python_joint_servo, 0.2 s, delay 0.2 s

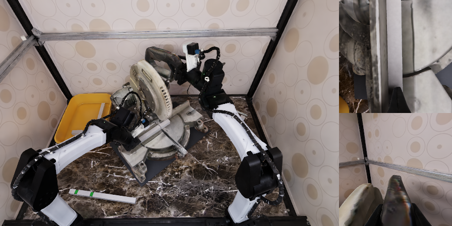R joints 17 97 93 12 -24 4, 487 -87 455, 75 65 12, 66 -75 -3, 37. L joints -31 96 72 -41 2 21, 337 96 124, 34 -25 -91, -77 -62 -12, 0. Camera -129 -65 882, 64 0 -77, -1 -100 -1
right.servo_j([0.303, 1.698, 1.622, 0.208, -0.415, 0.069])
right.gripper.move(0.037)
left.servo_j([-0.539, 1.669, 1.254, -0.719, 0.030, 0.370])
left.gripper.move(0.000)

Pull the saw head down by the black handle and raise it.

right.servo_j([0.329, 1.881, 2.018, 0.081, -0.343, 0.050])
right.gripper.move(0.030)
left.servo_j([-0.541, 1.721, 1.245, -0.742, 0.003, 0.359])
